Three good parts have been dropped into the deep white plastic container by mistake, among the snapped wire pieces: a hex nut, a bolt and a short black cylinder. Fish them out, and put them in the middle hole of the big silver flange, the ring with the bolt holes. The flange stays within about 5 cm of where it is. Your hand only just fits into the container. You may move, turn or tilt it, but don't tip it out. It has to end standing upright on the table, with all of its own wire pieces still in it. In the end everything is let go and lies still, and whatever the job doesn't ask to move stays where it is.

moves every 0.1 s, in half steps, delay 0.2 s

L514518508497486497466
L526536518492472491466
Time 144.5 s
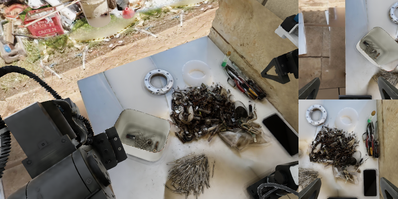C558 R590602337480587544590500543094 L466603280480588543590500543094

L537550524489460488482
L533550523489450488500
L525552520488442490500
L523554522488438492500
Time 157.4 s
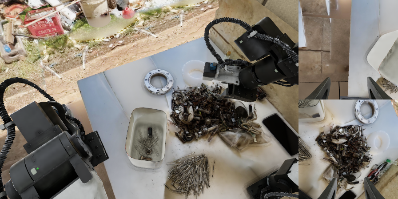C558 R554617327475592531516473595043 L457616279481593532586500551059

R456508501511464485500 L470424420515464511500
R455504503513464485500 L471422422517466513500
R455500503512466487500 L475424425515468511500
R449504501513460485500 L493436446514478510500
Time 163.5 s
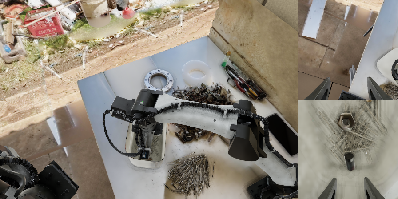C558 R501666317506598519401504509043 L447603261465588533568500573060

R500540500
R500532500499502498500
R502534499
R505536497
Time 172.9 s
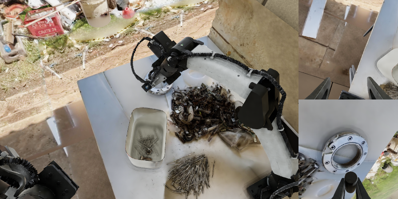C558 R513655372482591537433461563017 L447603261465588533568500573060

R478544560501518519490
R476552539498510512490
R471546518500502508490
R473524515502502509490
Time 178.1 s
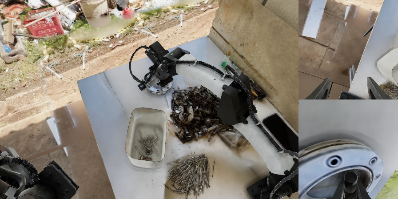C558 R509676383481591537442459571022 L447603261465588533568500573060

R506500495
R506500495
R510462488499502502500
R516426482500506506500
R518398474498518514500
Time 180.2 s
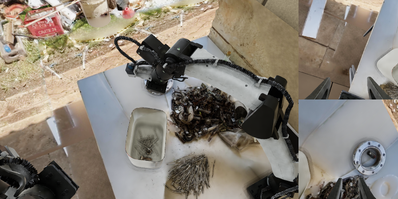C558 R502643349475592530529477593026 L447603261465588533568500573060

R504424432484556524500
R509438436482558518500
R512450441481558513500
R515458444480558511500
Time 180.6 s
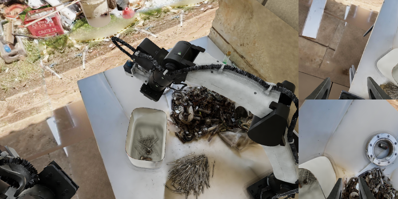C558 R498637339473592529550488586026 L447603261465588533568500573060

R512460445483558509500
R512468445483560507500
R512474445483560507500
R514484448484560506500
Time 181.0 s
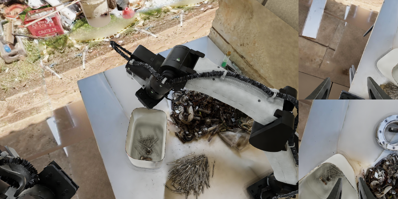C558 R497634329474593525571501571026 L447603261465588533568500573060

R515490450482560503500
R515490450482560503500
R515490450482560503500
R511490449484560504500
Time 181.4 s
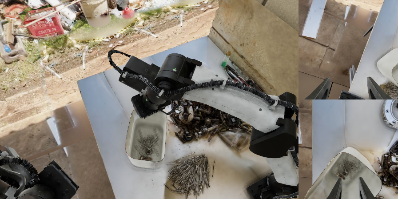C558 R495634319477595521586510549026 L447603261465588533568500573060

R509490448482560503500
R511492449482558505500
R510496453482556503500
R514500469485544500500
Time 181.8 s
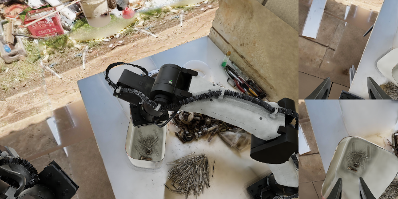C558 R493634309479596518596518520026 L447603261465588533568500573060

R516502474490534499500
R519504479493528496500
R517506478495522496500
R513492479498518501500
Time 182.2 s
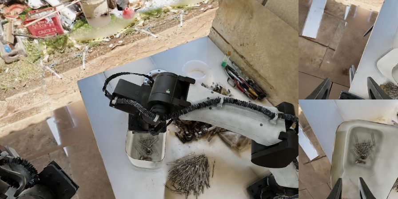C558 R493637304481597515598519500026 L447603261465588533568500573060

R512492483499516502500
R508480486501514504500
R505470489502514507500
R505468489502514509500
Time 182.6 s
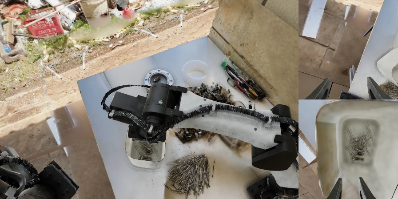C558 R494641300486598513599515493026 L447603261465588533568500573060

R508468494502510507500
R511468499505506506500
R510464503505504506500
R511464505505502506500
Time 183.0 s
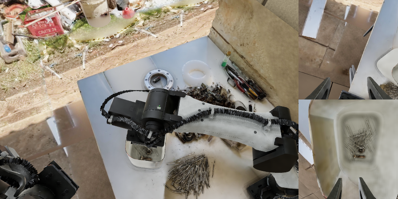C558 R493642298486598512598516487026 L447603261465588533568500573060

R511464505505502506500
R511464505505500506500
R511464505505500504500
R513464504505500504500
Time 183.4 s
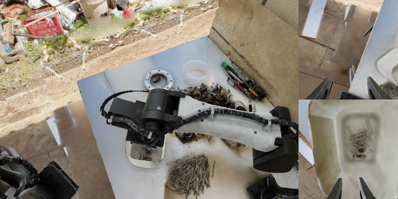C558 R493642298485598512598516486026 L447603261465588533568500573060

R513464506505500504500
R511464505505500506500
R511464505505500506500
R511464505505500504500
R511464503505500504500
R511464505505500504500
R511464505505500506500
R515492511507498498520
R524522516507496490520
R524522516508496488511
R520534517506496487500
R514544517504498487500
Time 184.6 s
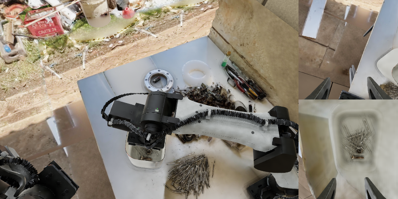C558 R495646297489599512598513486045 L447603261465588533568500573060

R516544517505498485500
R515558513501498482500
R514578508500498479500
R519588508499498477500
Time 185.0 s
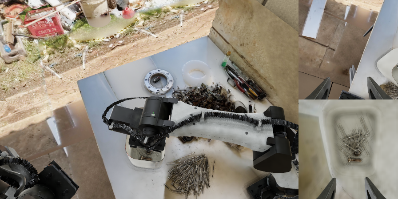C558 R495651297492599511599510486045 L447603261465588533568500573060

R520586508500496479500
R518572510500496485500
R516562509500496487500
R512542510501496490500
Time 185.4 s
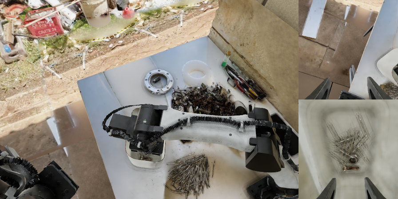C558 R497662297499600509599502486045 L447603261465588533568500573060

R512538510501496490500
R516540509501496490500
R520544508500496487500
R521544506500494485500
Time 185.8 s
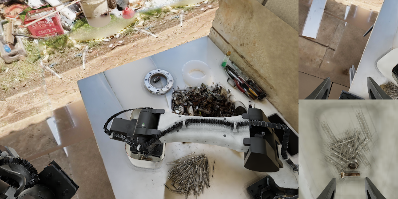C558 R497667297500600509599501486045 L447603261465588533568500573060

R517536507500494487500
R519534508500494487500
R520534508500496487500
R523536507500496485500
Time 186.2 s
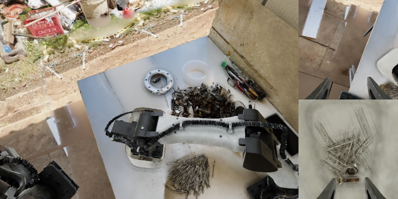C558 R498670296501600508599500487045 L447603261465588533568500573060

R521534506500496487500
R520528508500496487500
R519522508502496488500
R516516509501496490500
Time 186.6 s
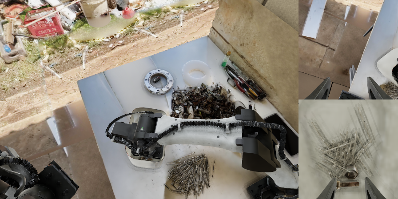C558 R498673296502600508599499487045 L447603261465588533568500573060

R514512508501496490500
R515512511501496490500
R516512509501496490500
R516512509501496490500
R516514509501496490500
R516514509501496490500
R516512509501496490500
R516512509501496490500
R516514509501496490500
R516514509501496490500
R516514509501496490500
R516514509501496490500
R517512507501496490500
R515512507501496490500
R515508507503496490500
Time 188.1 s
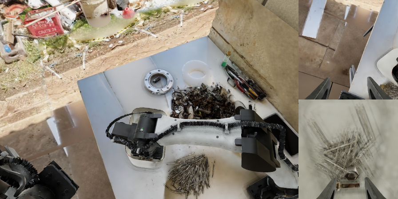C558 R498674296502600508599499487045 L447603261465588533568500573060

R512502508502498492500
R512500508502498492500
R512500508502498492500
R512500508502498492500
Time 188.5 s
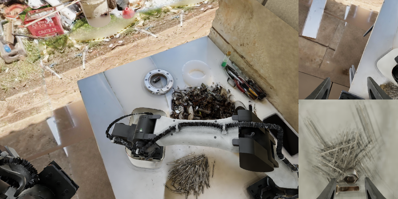C558 R498675296503600508599498489045 L447603261465588533568500573060

R512498508502500494500
R512498508502500494500
R512498508502500494500
R512498508502500494500
R512498508502500494500
R512498508502500494500
R514502510504500493500
R514504515507500492500
R512506514509500492500
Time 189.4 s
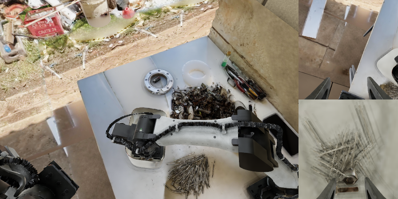C558 R499675296504600507599497489045 L447603261465588533568500573060

R509504513506500494500
R507502511506500495500
R506500508506500495500
R504498507505500497500
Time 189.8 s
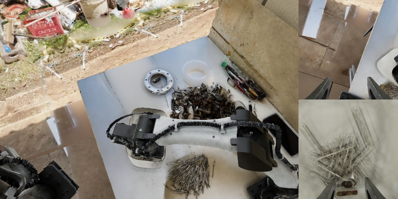C558 R500676297506599509599495489045 L447603261465588533568500573060

R504498507
R504498507
R504498507
R505498506
R504498507
R504498507
R505498506
R504498507
R504498507
R504498507505500497460
R504498507505500497460
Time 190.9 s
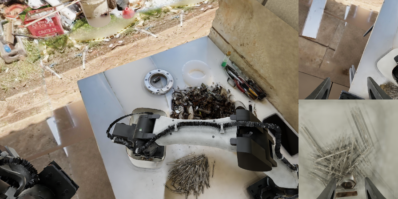C558 R500676297506599509599495489045 L447603261465588533568500573060

R504498507505500497475
R505498506503500497479
R505498506503500497479
R503498505503500497479
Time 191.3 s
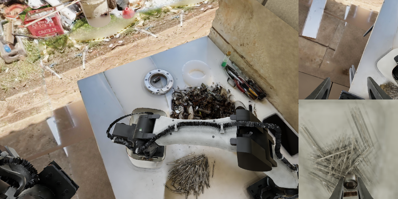C558 R500676297506599509599495489021 L447603261465588533568500573060

R497468503504500501490
R493438502502502507490
R489410501503502511490
R487390500502502515490
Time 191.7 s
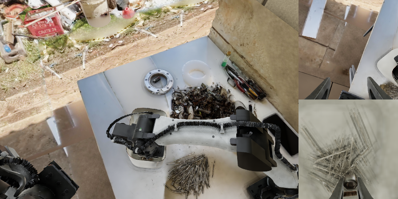C558 R500675298507599509599494489021 L447603261465588533568500573060

R485358500505502525490
R485332500507502533490
R492354498506502529490
R492342500506502535490
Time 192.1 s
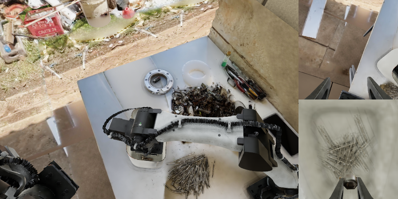C558 R498666298504599510599497489021 L447603261465588533568500573060

R492338500507500538490
R492324500509500540490
R492354500508500536490
R494346498507500538490
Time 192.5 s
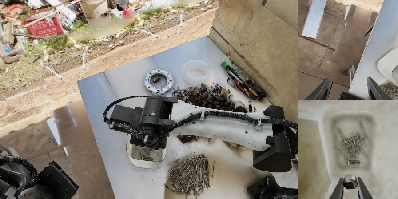C558 R496648298491599513599510489021 L447603261465588533568500573060

R503404497504500522490
R501444496502500513490
R506476495500500506490
R503488497499500504490
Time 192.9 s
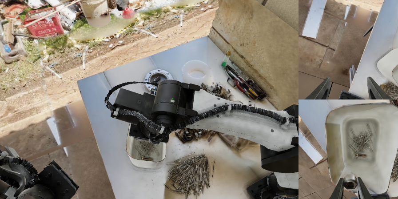C558 R495633299480597516597521489021 L447603261465588533568500573060

R501492496499500502490
R501498496
R501502498498500501490
R499508498498500499490
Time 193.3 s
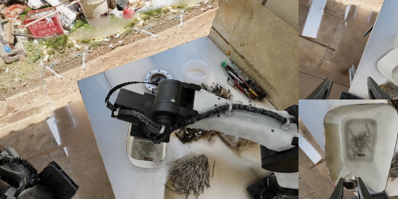C558 R496633299482597515597520489021 L447603261465588533568500573060

R496510499
R496510499
R494508498
R492502500
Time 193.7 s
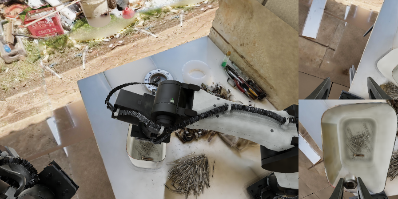C558 R497635298484598515598518489021 L447603261465588533568500573060

R490498499
R490500499
R490500499
R490500499
R490500499
R490500499
R490498499
R490496499
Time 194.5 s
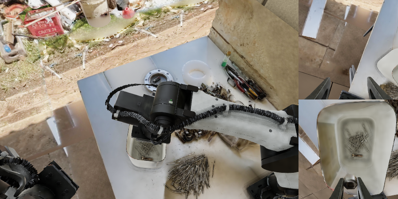C558 R497635298485598515598517489021 L447603261465588533568500573060

R490494499
R492494500
R490494499
R498472535504490507490
R504450568509480511490
R508450592513472512490
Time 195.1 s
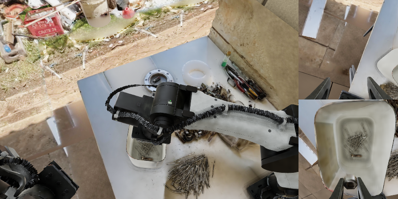C558 R497636299485598515598516490021 L447603261465588533568500573060

R508458597514468510490
R507472586515464507490
R495472551510470509490
R491476552512470510490
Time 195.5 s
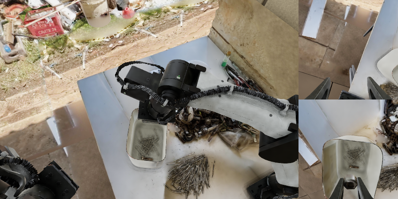C558 R502633315484597518599516500021 L447603261465588533568500573060

R490478562513468512490
R491482577515466513490
R489482564510474514490
R490494562511472512490
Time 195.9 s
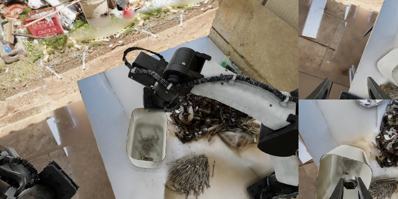C558 R504633323483596520598515512021 L447603261465588533568500573060

R488504561510468509490
R489514572512466508490
R487510557510474507490
R488522559509474505490
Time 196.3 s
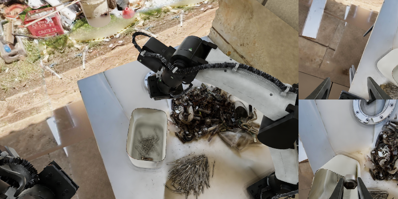C558 R506633334479595522596515523021 L447603261465588533568500573060

R488532561510472503490
R489540570510470503490
R488530555507476504490
R488530559509476505490
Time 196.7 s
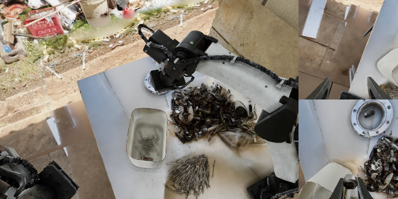C558 R509637343479595523593512534021 L447603261465588533568500573060

R488530561511472505490
R489538572513470506490
R487530557509476505490
R490534562509476505490
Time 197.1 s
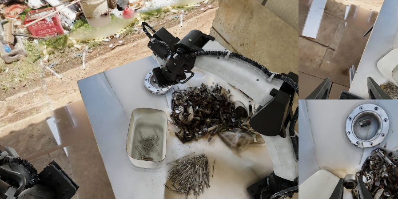C558 R511643353479595524590509543022 L447603261465588533568500573060

R487532565511474505490
R485530577515470507490
R482512566514478510490
R480514565514478510490
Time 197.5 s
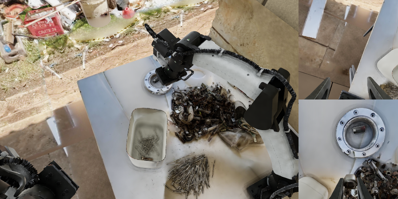C558 R515652361482596523585504552022 L447603261465588533568500573060

R476518564514476510490
R474524565514474508490
R472540550509482505490
R470544531505488504490
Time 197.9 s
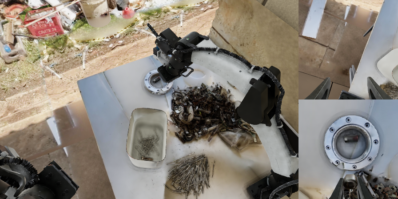C558 R517658370482595524581501559022 L447603261465588533568500573060

R464538516503494505490
R464518514504496507490
R464508516506496508490
R465504512505496510490
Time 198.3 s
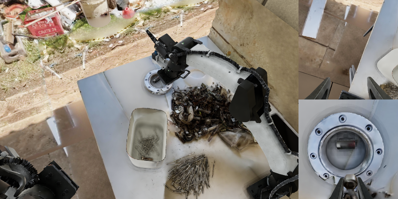C558 R518668373485597521578499562022 L447603261465588533568500573060

R468508509504496507490
R471506506504496507490
R471506506504496507490
R471504506504496507490
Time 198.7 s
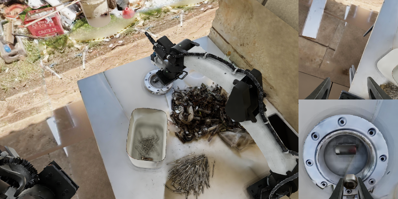C558 R516671375485597521578499562022 L447603261465588533568500573060

R470508508504496507490
R470512508504496507490
R471514506502496507490
R474508505502496507490
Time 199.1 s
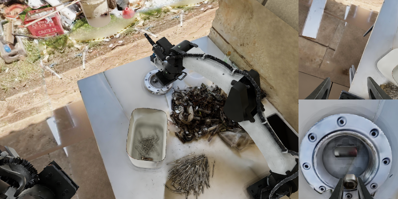C558 R516673375485597521578499563022 L447603261465588533568500573060

R476506503502496507490
R479500502502496507490
R479500502502498507490
R479500500502498507490
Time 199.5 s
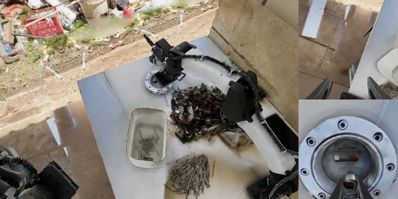C558 R515675376484597521578499563022 L447603261465588533568500573060

R479500500502498507490
R479500500502498507490
R479500500502498507490
R479500500502498507490
R479500500503498505490
R484500499
R487500500
R489500501
R493500502
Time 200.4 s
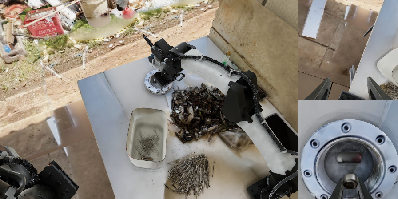C558 R514674376483596522577499563022 L447603261465588533568500573060

R493498504
R491498503
R491498502
R493496504
R491494503
